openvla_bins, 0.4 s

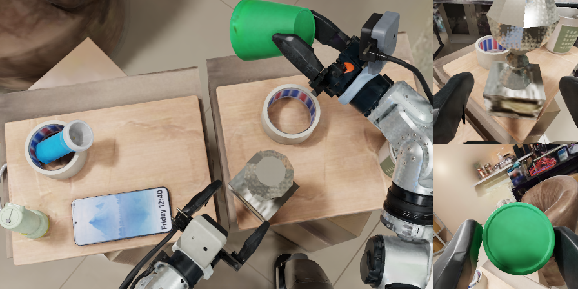R 93 -141 671, -72 -69 6, 57 -55 61, 58. L 33 85 777, 62 -69 38, 77 62 -15, 75. Camera 920, 0 -24 -97

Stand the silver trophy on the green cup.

128 128 128 128 128 128 57 140 116 138 127 127 128 255
